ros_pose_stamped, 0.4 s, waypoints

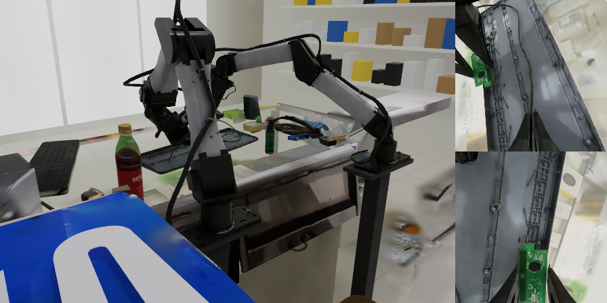R 487 20 58, 25 36 -90, 89 28 36, 27. L 410 106 56, 22 -71 -67, -90 11 -42, 3. Camera -574 734 425, 74 -59 -33, -62 -78 0
right_pose: {position: {x: 0.4868, y: 0.0202, z: 0.0578}, orientation: {x: -0.555, y: -0.800, z: -0.228, w: 0.000}}
right_gripper: {position: 0.0274}
left_pose: {position: {x: 0.4101, y: 0.1065, z: 0.0556}, orientation: {x: 0.543, y: -0.733, z: 0.386, w: 0.135}}
left_gripper: {position: 0.0029}

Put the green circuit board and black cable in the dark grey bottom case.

right_pose: {position: {x: 0.4857, y: 0.0155, z: 0.0275}, orientation: {x: -0.553, y: -0.806, z: -0.209, w: 0.019}}
right_gripper: {position: 0.0242}
left_pose: {position: {x: 0.4030, y: 0.1121, z: 0.0257}, orientation: {x: 0.564, y: -0.726, z: 0.362, w: 0.156}}
left_gripper: {position: 0.0000}
